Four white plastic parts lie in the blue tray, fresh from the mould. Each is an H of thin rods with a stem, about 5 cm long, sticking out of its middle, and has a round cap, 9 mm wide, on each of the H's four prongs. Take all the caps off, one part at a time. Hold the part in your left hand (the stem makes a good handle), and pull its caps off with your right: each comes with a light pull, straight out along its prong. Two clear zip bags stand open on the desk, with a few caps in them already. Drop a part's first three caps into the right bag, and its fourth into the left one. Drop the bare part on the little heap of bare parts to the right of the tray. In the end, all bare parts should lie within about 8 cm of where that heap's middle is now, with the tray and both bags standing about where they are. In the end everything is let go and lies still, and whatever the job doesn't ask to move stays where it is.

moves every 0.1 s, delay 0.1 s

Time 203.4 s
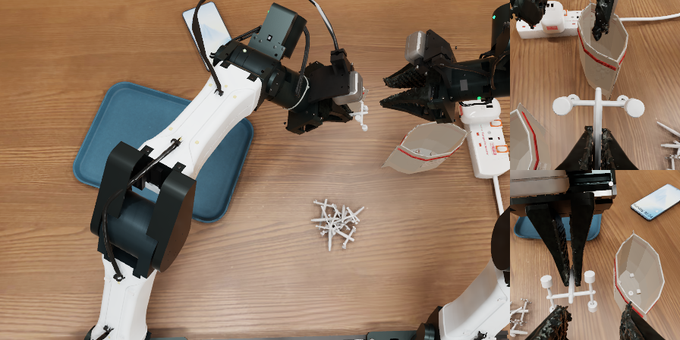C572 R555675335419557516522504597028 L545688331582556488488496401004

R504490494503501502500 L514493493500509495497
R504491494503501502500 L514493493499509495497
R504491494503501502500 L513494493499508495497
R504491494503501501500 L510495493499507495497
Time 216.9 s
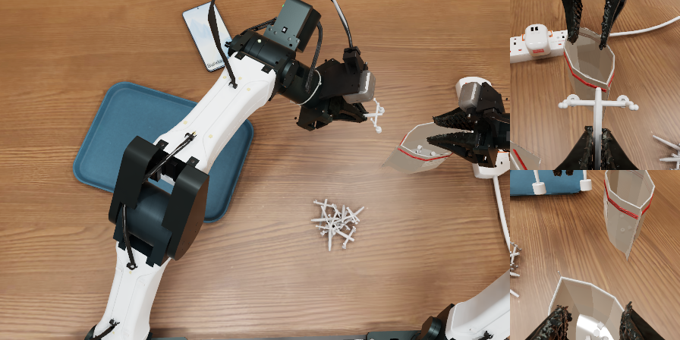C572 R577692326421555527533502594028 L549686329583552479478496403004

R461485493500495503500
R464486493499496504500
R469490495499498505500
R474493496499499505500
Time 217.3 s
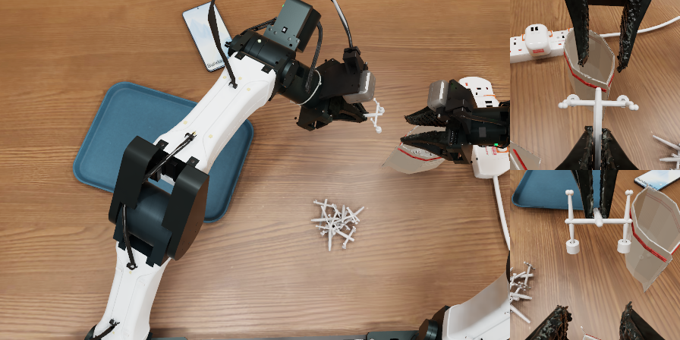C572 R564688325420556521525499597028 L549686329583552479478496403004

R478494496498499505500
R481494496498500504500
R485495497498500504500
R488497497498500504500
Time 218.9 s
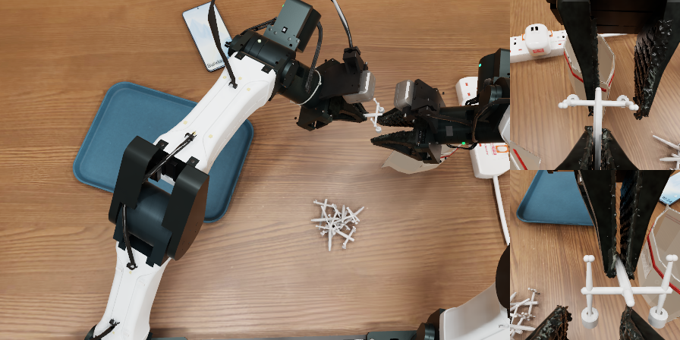C572 R554689324419556519524502597028 L549686329583552479478496403004

hold
hold
hold
R499499500500500501472
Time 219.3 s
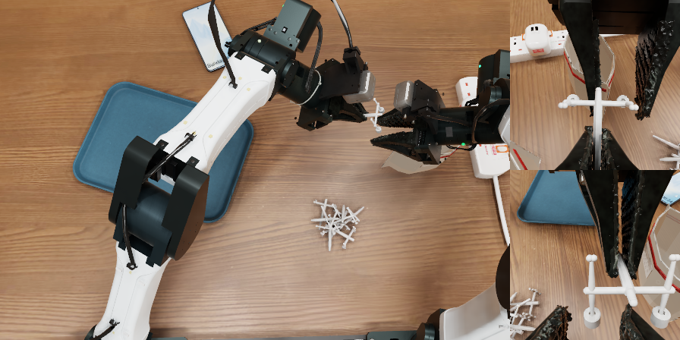C572 R553689324419555519524502597028 L549686329583552479478496403004

R500499500500500500472
R500499501500500500493
R500499501500500500494
R500499501500500500494
hold
R506508501
R512517501499501501494
R514522499
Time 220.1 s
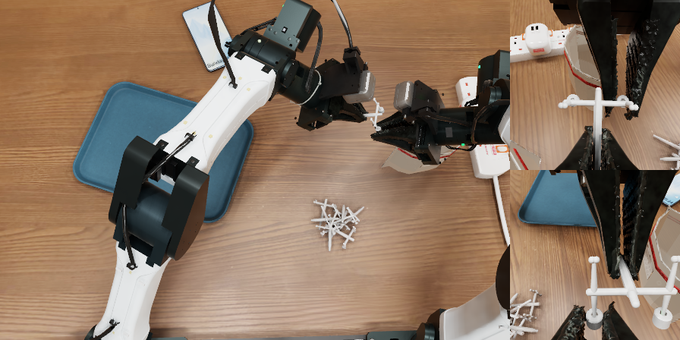C572 R553689324418555519523502597008 L549686329583552480478496402004

R515526498
R519530496497500499494
R522534495496501497494
R530527497497501495494 L500497499
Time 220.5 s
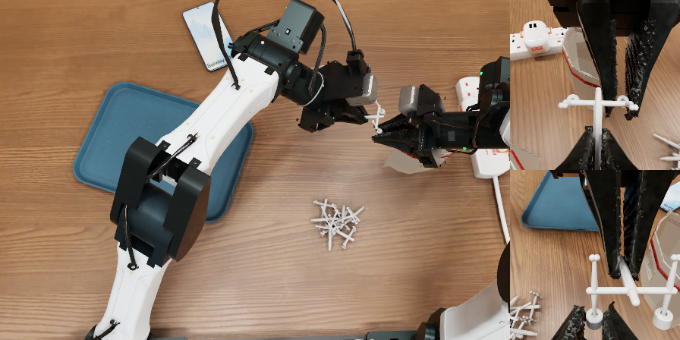C572 R554690323415550518522502597008 L550686329582554480478497403004

R536517499499501493494 L499497500
R538503501501501494494 L499499501
R543494507504501493494 L498500502
R538497507503501494494 L498501502
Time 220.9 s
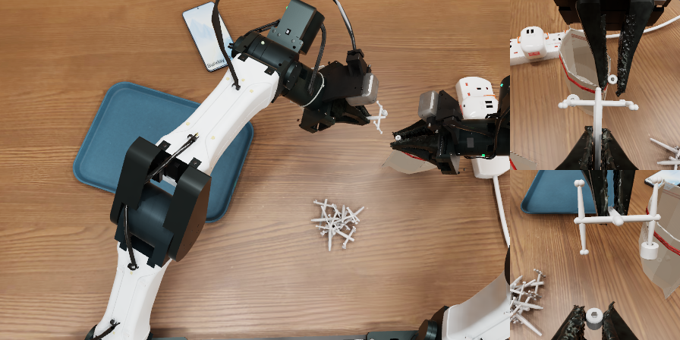C572 R565691322417553521527506596008 L551685328583552478477496403004

R540508510503503494494 L498500502
R542516512501505496494 L498501502
R537517510499505497494 L499500502
R531515508499504497494
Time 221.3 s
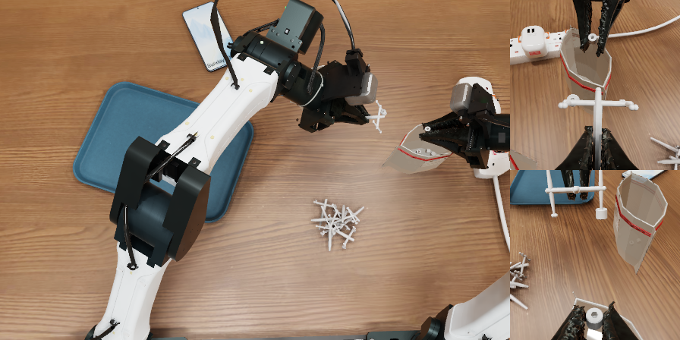C572 R575691325420554527533502594008 L550686328583552478477496403004

R526513507499503497494
R520511505499502497494
R514511502498501497493
R509509501498500497521
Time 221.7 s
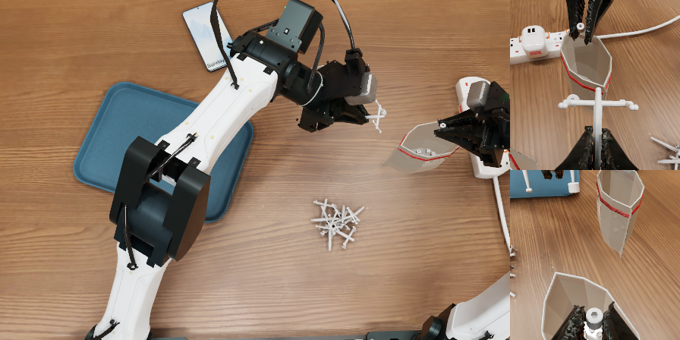C572 R581692327421554530537501593008 L550686328583552478477496403004

R508508501499499497521
R498501504500498497515
R488495508502496497500
R477490511502494497500
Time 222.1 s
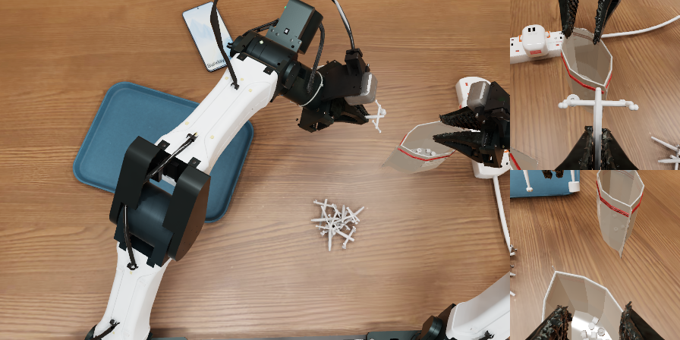C572 R581692327421554530537502593028 L550686328583552479477496403004

R466485513502492498500
R468483512502494499500
R470483512502495499500
R473485512501496499500
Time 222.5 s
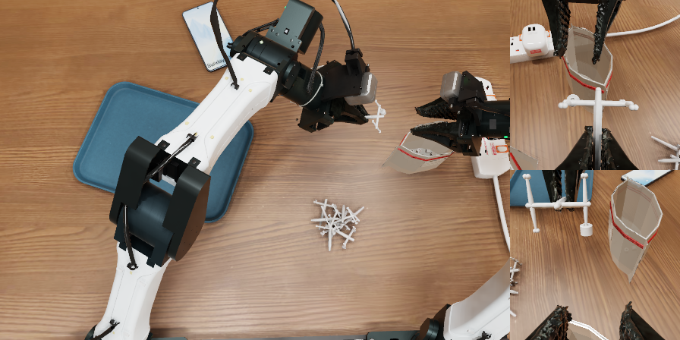C572 R569689330419554523528501596028 L550686328583552479477496403004

R474487511501497500500
R478489510501498500500
R485490507
R489494505500499500500
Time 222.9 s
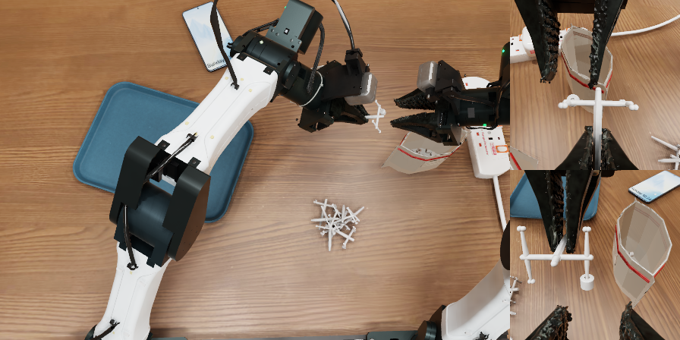C572 R561687332418554520524501597028 L550686328583552479477496403004

R491497504
R491499504
R491501503500500499500
R491503500
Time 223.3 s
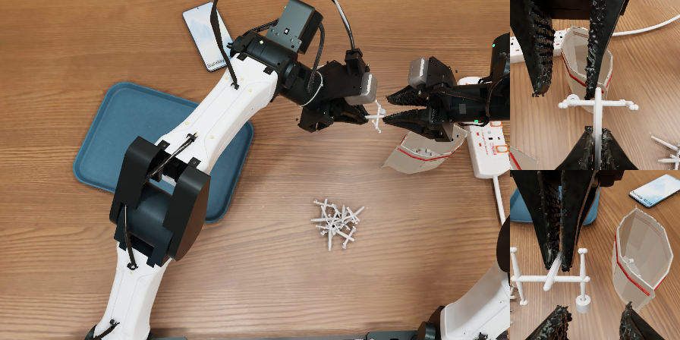C572 R558687334418554520523499597028 L550686328583552479477496403004

R491505498
R492507497497500500500
R495505496497500500500
R497504497
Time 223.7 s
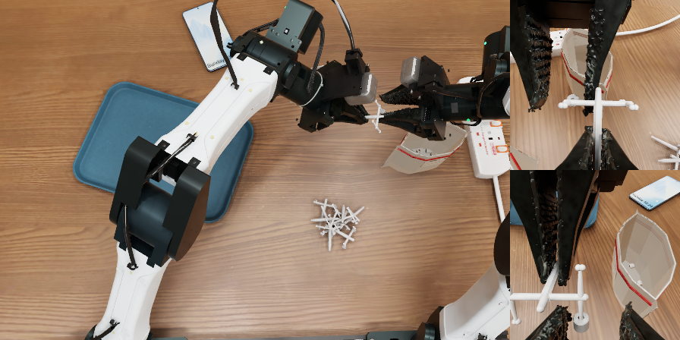C572 R556688334418554519523501597028 L550686328583552479477496403004

R498503498
R498503498
R499503498
R499503497
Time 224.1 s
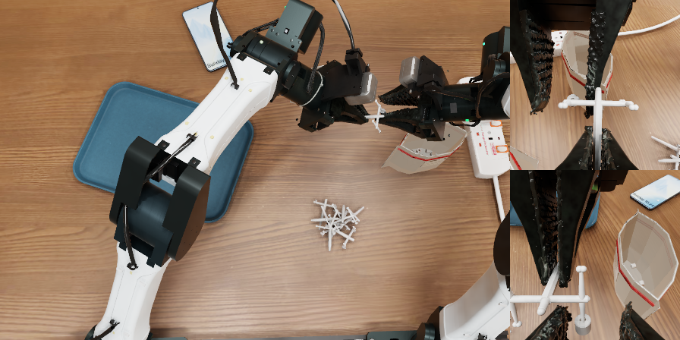C572 R556688334418554519524501597028 L550686328583552479477496403004

R499503498
R499502499
hold
hold
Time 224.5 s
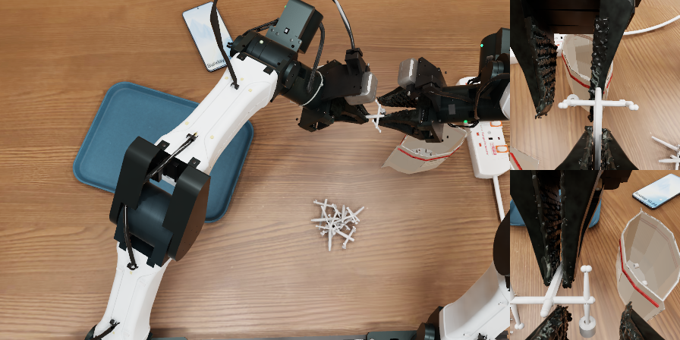C572 R555688333418554518523502597028 L550686328583552479477496403004

hold
hold
R501500500500500499472
R501500500500500499472
R501500501500500499492
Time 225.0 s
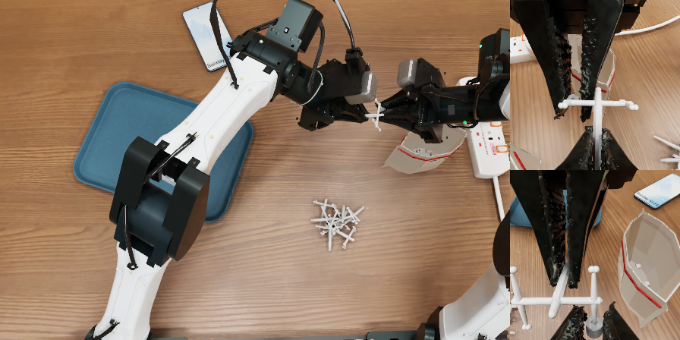C572 R555688333418554518523502597008 L550686329583553480478497403004

R502500501500501499493 L501500498
R502500501500501499493 L501500498
R502500501 L501500498
R508509501 L501500498
R514518500499501500493 L501500498
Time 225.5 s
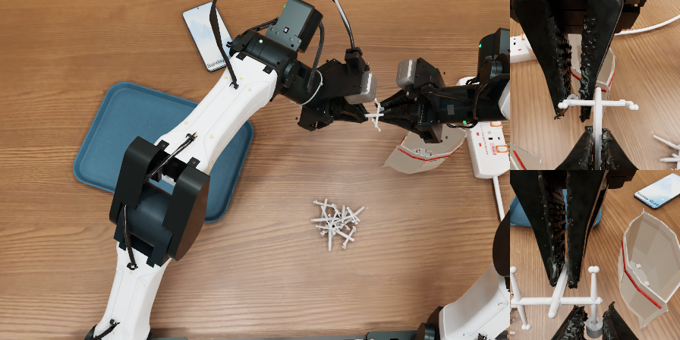C572 R555688333418554518523503597008 L550686329583553480478497403004

R514523498 L501500498
R517527497 L501501498
R519530496497501500493
R517530495496501501493
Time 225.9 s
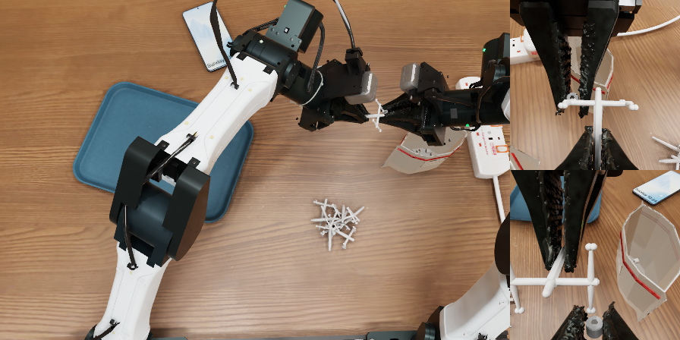C572 R559692332419555520524501597008 L550685328583552479477496403004

R518522495498500501493
R523515497
R517506503 L496505492503499504497
R509498510 L493508484505499508497
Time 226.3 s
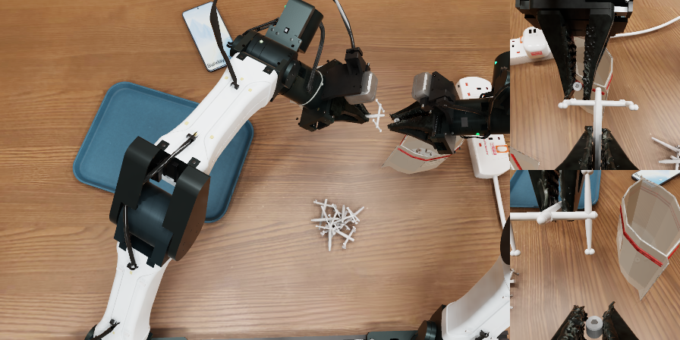C572 R564695331419555519525504597008 L550687328583552479477496403004

R494495518502498501493 L488511475506499512498
R483498522501498501493 L490506470510501513497
R482503518 L494500476510501510498
R479505517496499502493 L493505476510501511497
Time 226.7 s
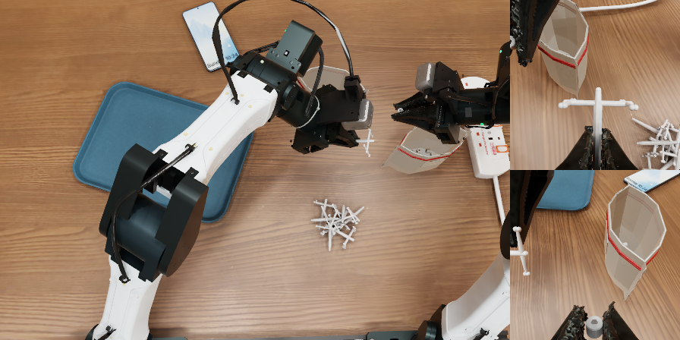C572 R561692336419556520523498597008 L547693318575562478477493403004

R481506518496500502493 L490511474509500513497
R480506519496501502493 L489514471508500515497
R476506521495501501493 L489514471509500515497
R474506524494501501493 L489514471510500515497
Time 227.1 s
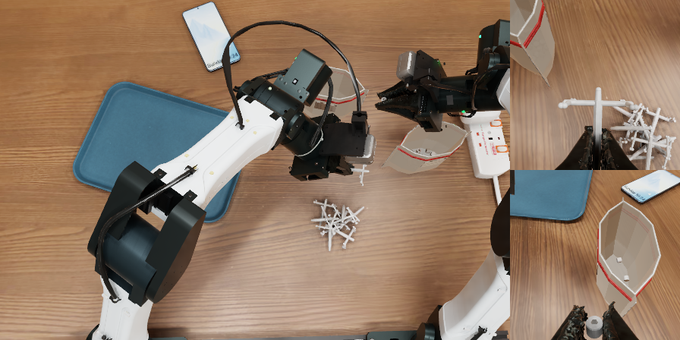C572 R555692341420556520523497597008 L544699307565573479475494403004

R474507524494501500493 L488514473509499515497
R474508523494502501493 L490514481508498514497
R477508521494502501493 L491513489508498512497
R480507518494502501493 L492512495507497510497
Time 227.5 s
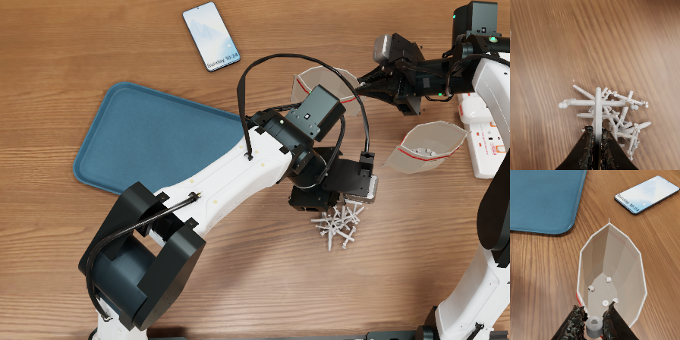C572 R547691348420557520523497597008 L541706298553582481473495404004

R483507516495502501493 L493509497506497508497
R486508514496501501493 L495504499506498506497
R488507511496501502493 L498503501505498504497
R489507508496500502493 L499503502504499503497
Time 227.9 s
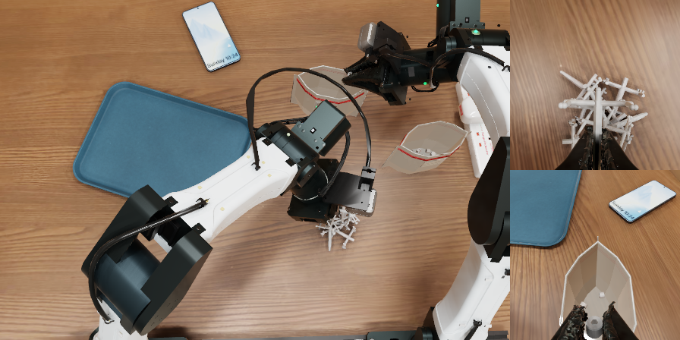C572 R543691351420557520524498597008 L540710296548586483473496404004

R489505507496500502493 L500504502503499503497
R488505507497499502493 L500506501503500504497
R488505506497499502493 L501509501502500504497
R489505506497499502493 L501511501502500504497
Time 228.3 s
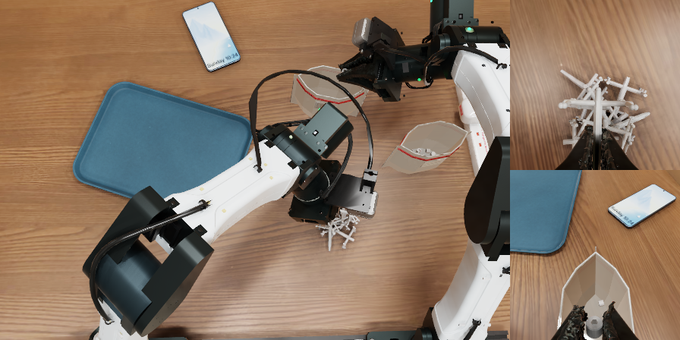C572 R540690352420556520524500597008 L540710296546587484473497404004

R492506506498499502493 L500510502502500504497
R494507506 L500507503502500503497
R495508505498499502493 L501505503502500503497
R496509504497499502493 L501505503502500502497
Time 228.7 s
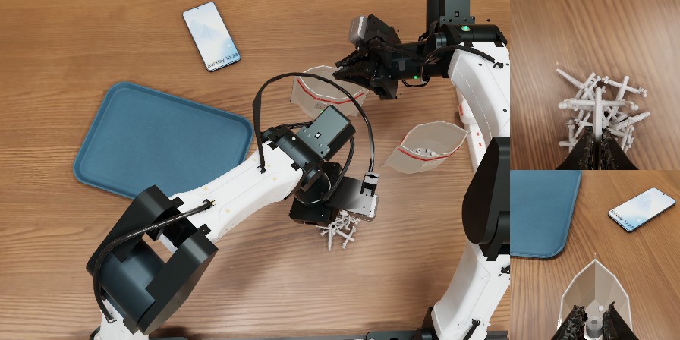C572 R539689352420556520524499597008 L540712295545588484473496404004

R496509504497499502493 L501504504
R495509504497499502493 L501503504
R496507502 L501502503
R496502501 L502500503
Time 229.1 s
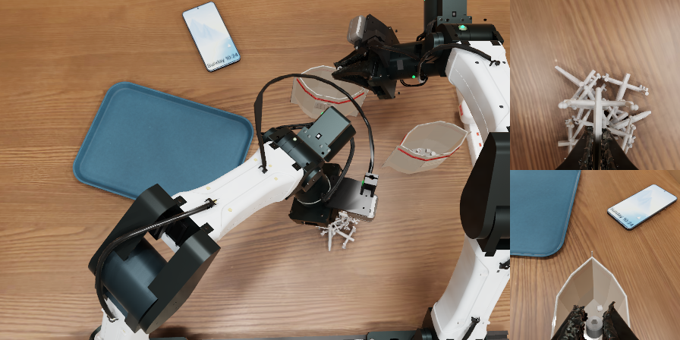C572 R539692353420556519524502597008 L540713295543589484473496404004

R497498500 L502499503
R498497499 L502498503
L502498502
hold
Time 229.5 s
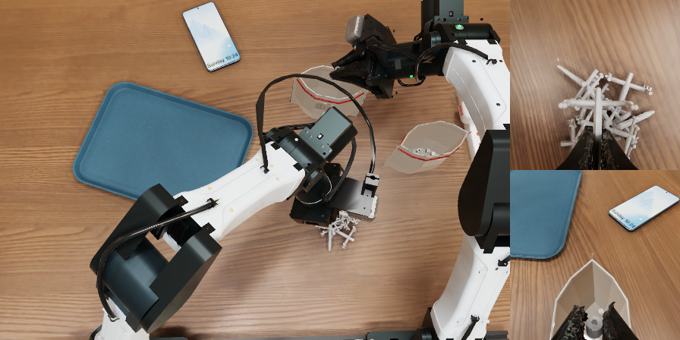C572 R538691354419555518523502597008 L540713296543589485473497404004

hold
hold
hold
R500500500500500499521 L500500500500500500521
R500500500500500499521 L500500500500500500521
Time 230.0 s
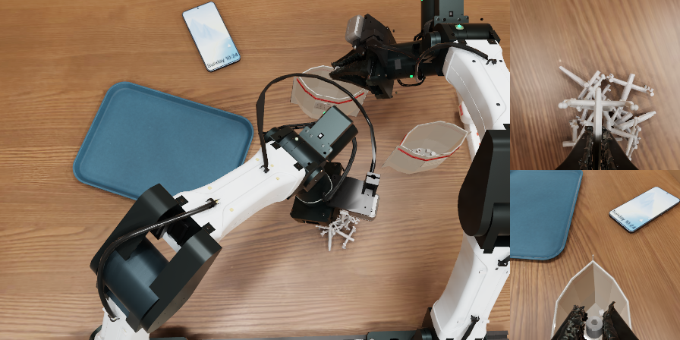C572 R538691354418555518523502597011 L540713296543589485473497404007

R501500500501500499515 L500500500500500500514
hold
hold
hold
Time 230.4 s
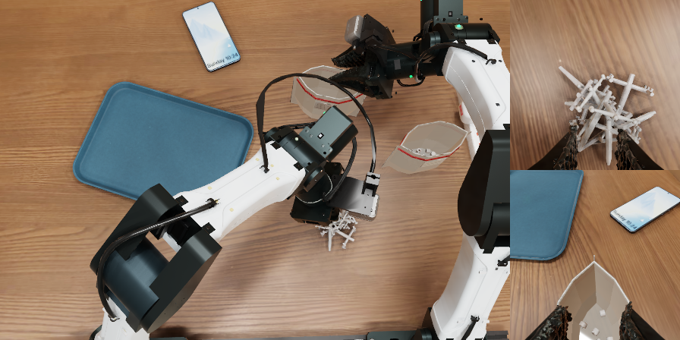C572 R538691353418555518523503597028 L540713296543589485473497404024

R505490500 L498490500
R508479499 L496480501
R515473489 L487471497
R520472480504500500500 L479465494
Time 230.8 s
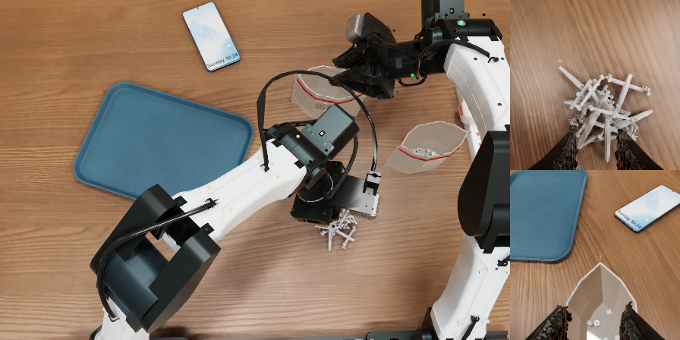C572 R538689352418556515523506597028 L540711296542589484473495404024

R522473476505500500500 L479463493
R524477470506501500500 L472466491502499497500
R523484463505500501500 L464475484
R523490457503500501500 L458482478
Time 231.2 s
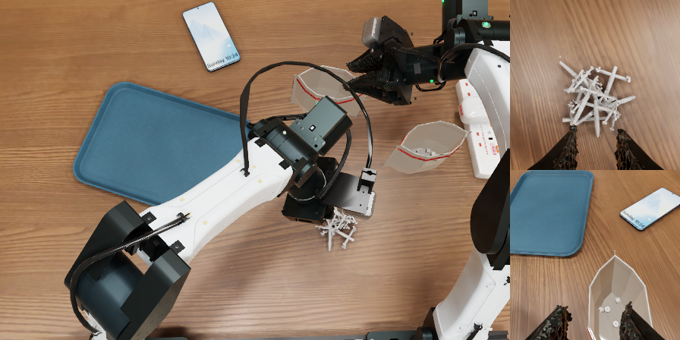C572 R544683343419556517524505597028 L534701293543589486473498404024

R518492467504499501500 L467487481
R518491468505499501540 L471487483500501499540
R518492464504499501540 L469489482499501499540
R522492458504499501536 L465488479498501500540
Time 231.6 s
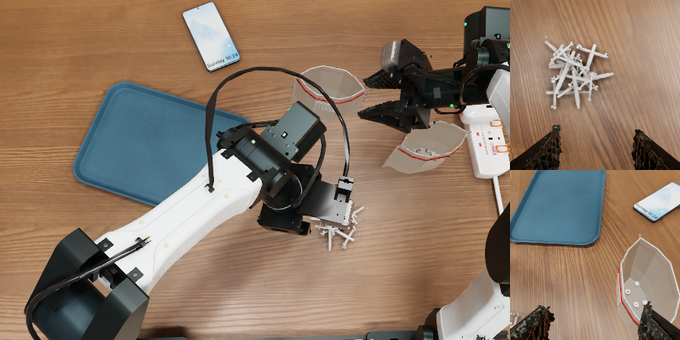C572 R549682332419556516524506597068 L525697289543589486473498404063

R517491468505499501518 L473489484499500499523
R516492468506499501508 L479491486499501498510
R517494464505499501500 L480494486
R520494458504499501500 L478495485
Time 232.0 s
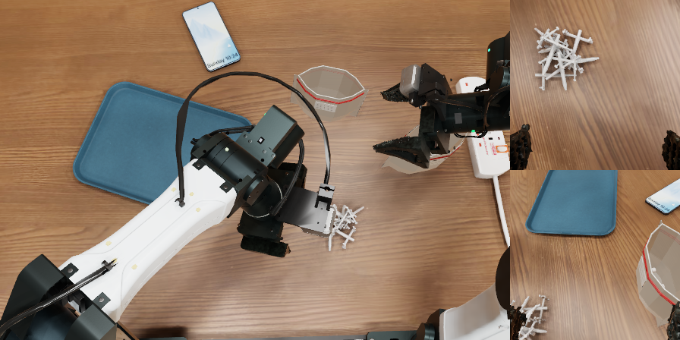C572 R554680323419556516524506597085 L519694286543589487473499404085

R516494469506499500500 L482495487
R514495472507499500500 L487497489
R513497471505499500500 L491499490
R513498471504499501500 L491500490
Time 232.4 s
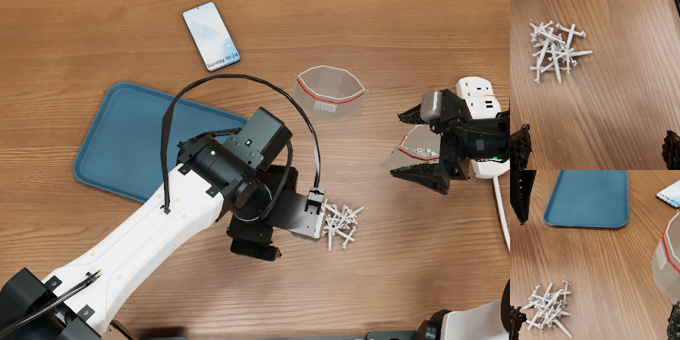C572 R559678313419556517524505597085 L516692285544589487472500404085

R511498476505499500500 L492500491
R509499480505499499500 L492500491
R508499482504499499500 L494499494
R507500483503499499500 L496499497
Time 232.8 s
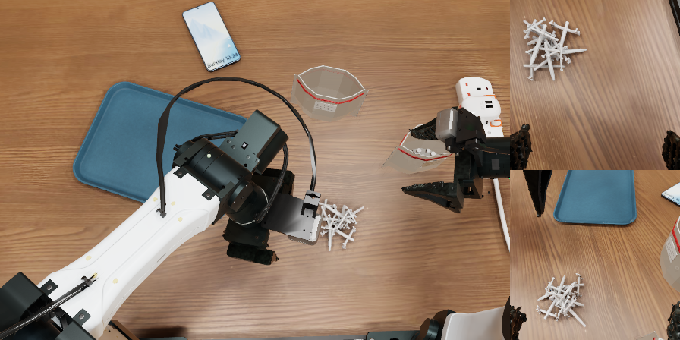C572 R562677306418555517523504597085 L515692283544589486472498404085

R506502484503499499500 L498500498
R506503485
R506502485
R506502485
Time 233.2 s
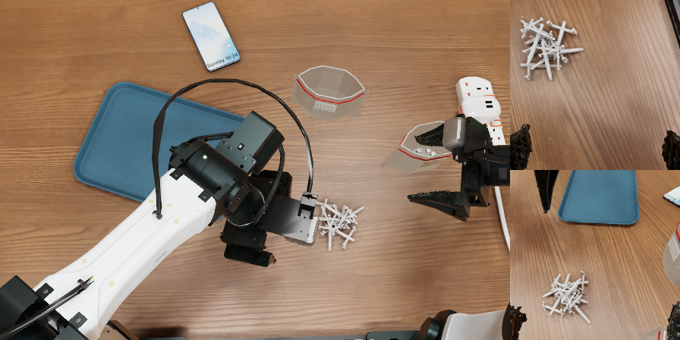C572 R564676304418554518523503597085 L514692283544588485472498404085

R505503487
R503503489
R502503491
R502503491
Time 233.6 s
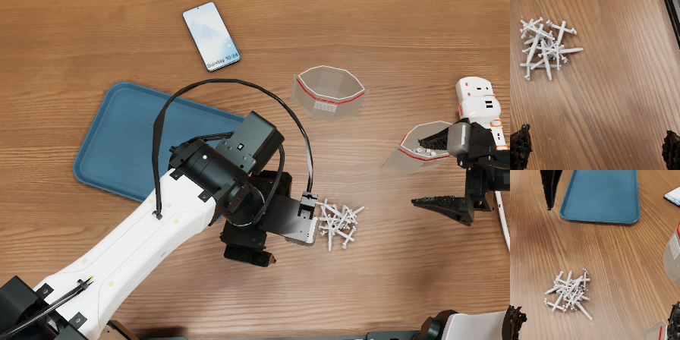C572 R565676302418554518522501597085 L514692283544588485472498404085

R502503491
R502503491
R501502494
R501501497
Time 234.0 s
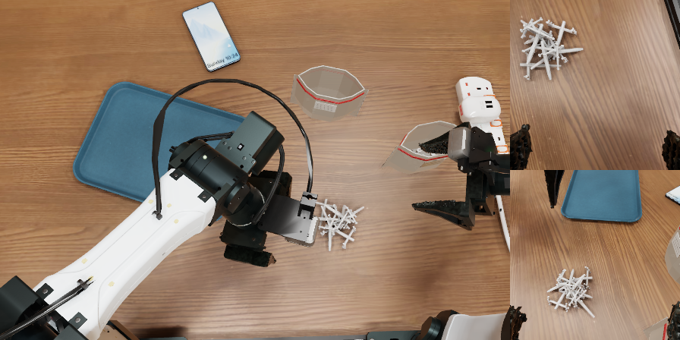C572 R565677301418554518523501597085 L514692283544588485472497404085

R500501498
hold
hold
hold
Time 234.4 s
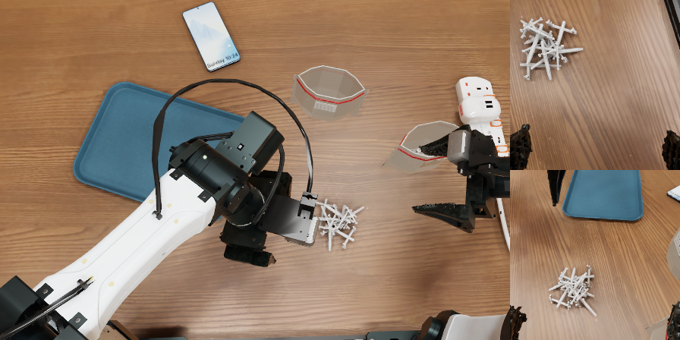C572 R565677300418555518522501597085 L514692283544588485472497404085

hold
hold
hold
hold
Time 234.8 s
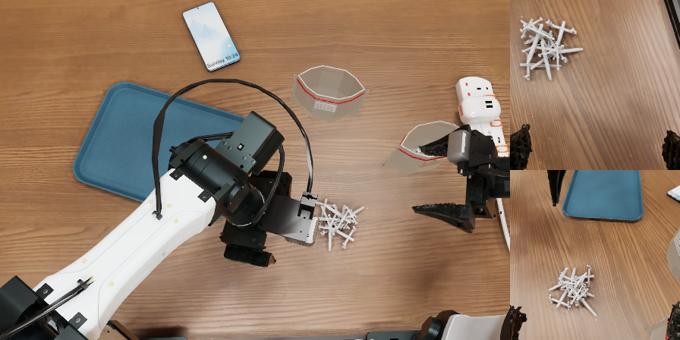C572 R565677300418555518522501597085 L514692283544588485472497404085

hold
hold
hold
hold
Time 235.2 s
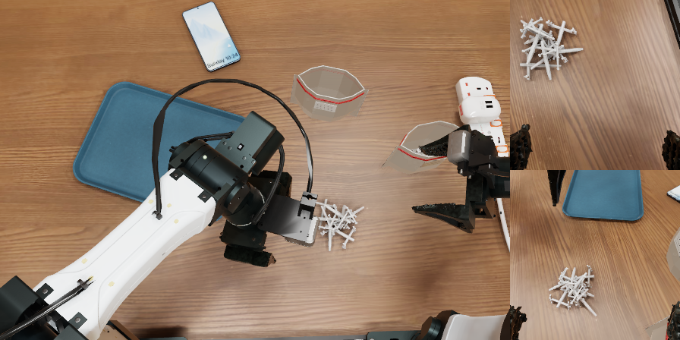C572 R565677300418555518522501597085 L514692283544588485472497404085

hold
hold
hold
